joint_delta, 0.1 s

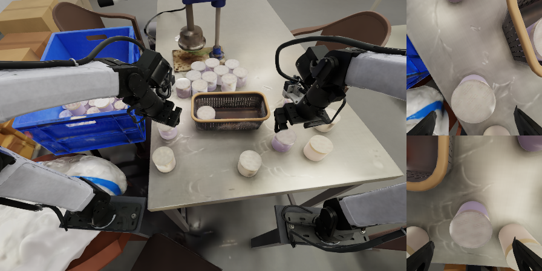R joints 12 85 60 -58 0 0, 268 -239 99, 12 4 -99, 22 -97 -1, 92. L joints -27 85 56 -41 -3 -8, 292 165 95, 34 -10 -94, -31 -95 -1, 91. Camera -80 -1 562, 55 6 -83, 6 -100 -3

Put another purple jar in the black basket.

L504504474526502499501
